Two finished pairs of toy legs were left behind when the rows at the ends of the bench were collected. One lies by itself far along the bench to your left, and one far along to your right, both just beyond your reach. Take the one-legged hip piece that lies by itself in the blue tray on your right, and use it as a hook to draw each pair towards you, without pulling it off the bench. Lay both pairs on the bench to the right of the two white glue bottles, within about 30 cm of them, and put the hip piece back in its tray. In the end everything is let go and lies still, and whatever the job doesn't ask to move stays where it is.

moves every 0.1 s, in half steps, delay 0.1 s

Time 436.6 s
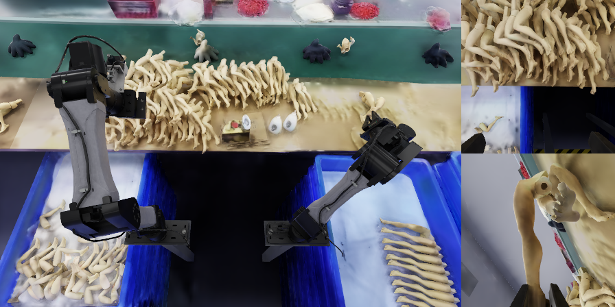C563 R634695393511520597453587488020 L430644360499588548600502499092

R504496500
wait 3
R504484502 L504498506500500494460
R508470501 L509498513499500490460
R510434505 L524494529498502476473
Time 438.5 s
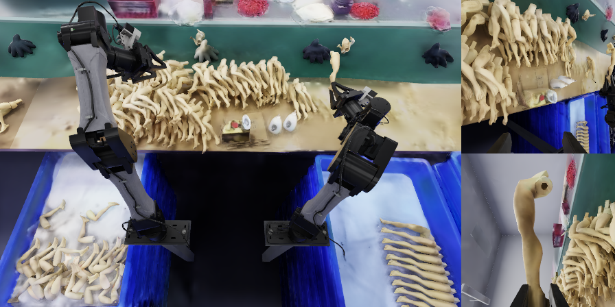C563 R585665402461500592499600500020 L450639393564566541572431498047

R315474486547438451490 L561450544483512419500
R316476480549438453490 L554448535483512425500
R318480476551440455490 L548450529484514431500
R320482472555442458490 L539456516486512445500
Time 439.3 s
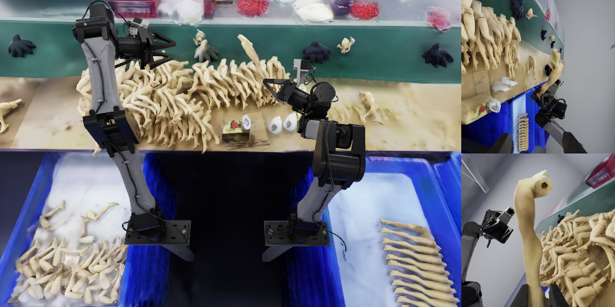C563 R525654396413488547520580556020 L459633407589532532533406501047

R342512474555450478490 L513484487491504485500
R378522480543462483490 L511486489491504487500
R411522488533472488490 L511486487491504487500
R456528501518484493490 L509488489493504488500
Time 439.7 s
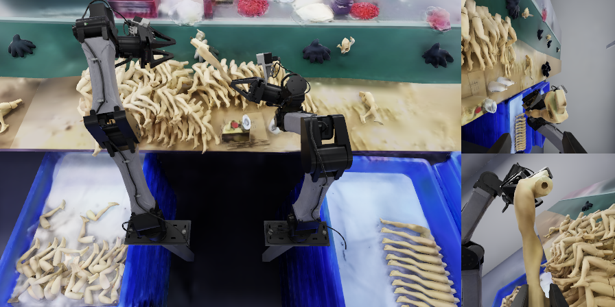C563 R500650390403487520508559580020 L459632407590529531530405502047

R481534511508492493490 L508492493495502492500
R493536514500496494490 L504496498
R493534514498496496490
R493534516496496496490
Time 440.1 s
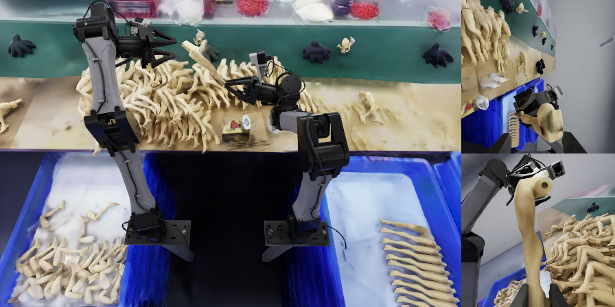C563 R497650389402487516506552585020 L460630405592526529526404504047

R493534516494496496490
R495530512494496496490
R496520506494498496490
R498510502 L500496498
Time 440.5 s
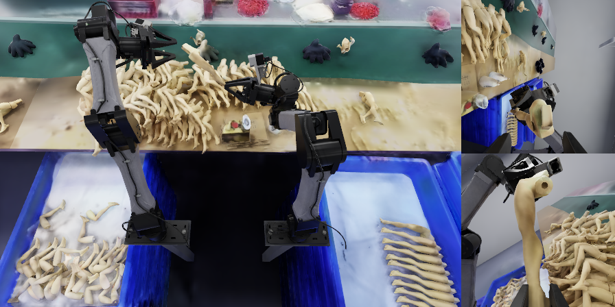C563 R497653390402488515506553585020 L460631406592526529525403506047

R498506502 L500494498
R498504502 L500492498
L500484496508500501500
L500484496508500501500
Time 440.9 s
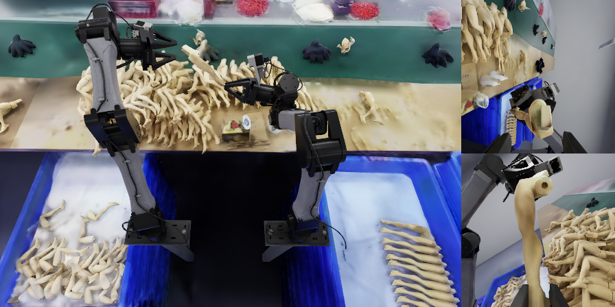C563 R497654390402489514506554584020 L460632406592526528525403507047

L500486496506500502500
L500490496
L500494498
L500496498
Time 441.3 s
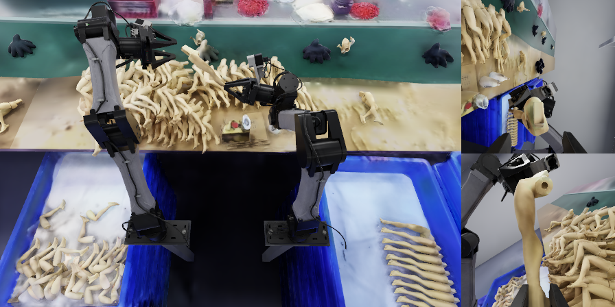C563 R496654391402489514506555583020 L460631405592526529526403505047

L500496498
hold
hold
hold
L498504502
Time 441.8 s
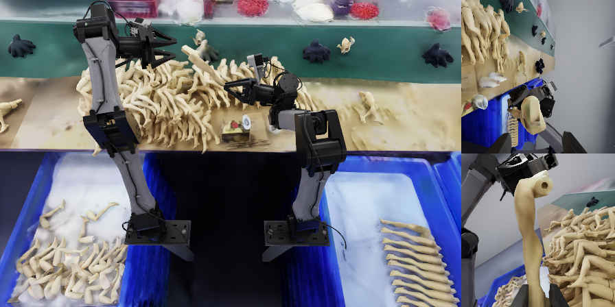C563 R496654391402489514506555583020 L460630405592526529526403504047

L504504504
L508504505
L523508509498498502500
L535510512
L543512513498496504500
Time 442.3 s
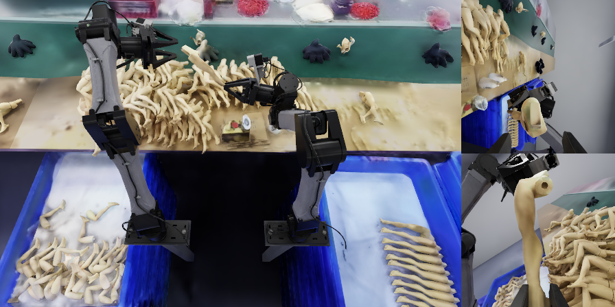C563 R496654391402489514506555583020 L462631405592526529525403505047

L539510520502494506500
L527514522502492504500
L516512523504490504500
L505512522502490504500
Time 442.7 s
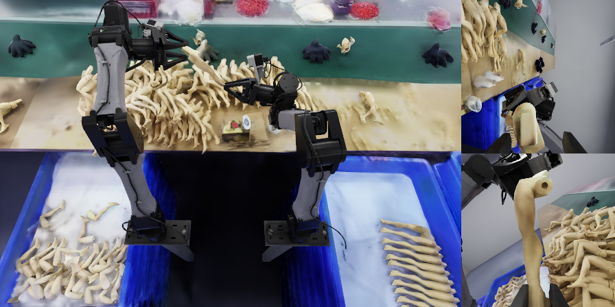C563 R496654391402489514506555583020 L469632405592526528526403505047

L499508520502492504500
L497506516502494504500
L499510512
L499512510498496504500
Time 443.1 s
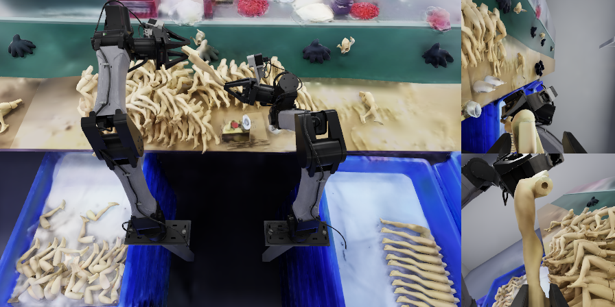C563 R496654391402489514506555583020 L470631406592525531526403503047

L499512510496496504500
L499510508
L500508506
L500506504
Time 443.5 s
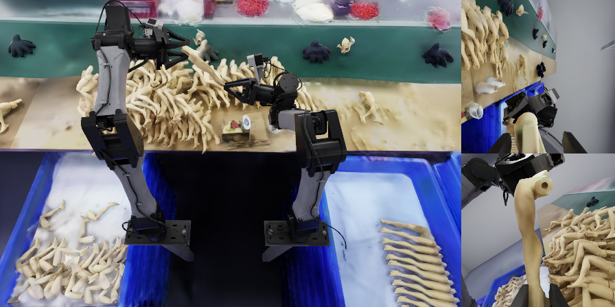C563 R496654391402489514506555583020 L470632407591527532527404504047

L500504504
L500502502
L500502502
L500502502498500498460
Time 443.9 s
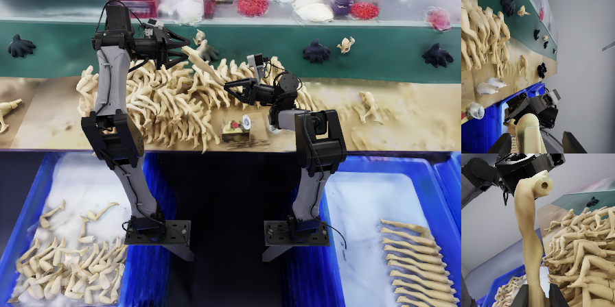C563 R496654391402489514506555583020 L470633407591528532528404504047

L500502502500500498460
L500502502500500498476
L500500502502502498490
L500500502502502500490
